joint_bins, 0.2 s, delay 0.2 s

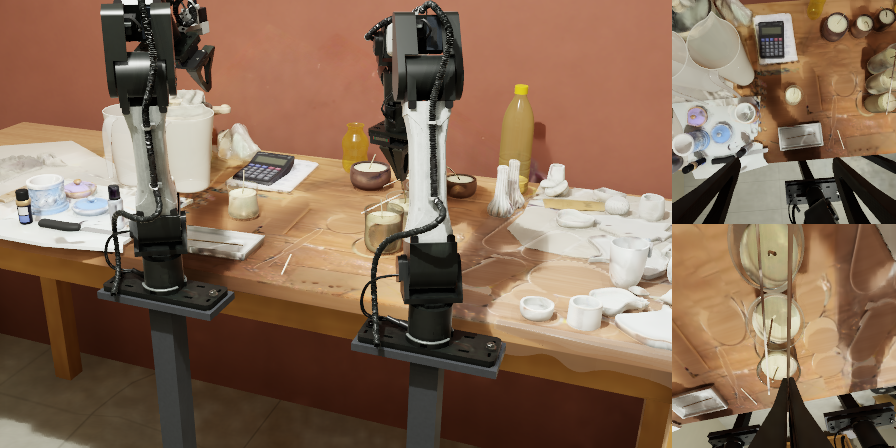R joints 25 110 98 -75 3 41, 345 -73 141, 7 -3 -100, -28 -96 1, 2. L joints 31 74 92 -84 17 32, 244 309 300, 48 -5 -87, -8 -100 1, 94. Camera -957 -442 602, 86 33 -38, 36 -93 0

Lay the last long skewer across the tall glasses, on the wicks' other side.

128 129 122 135 128 128 0 128 128 128 128 128 128 255
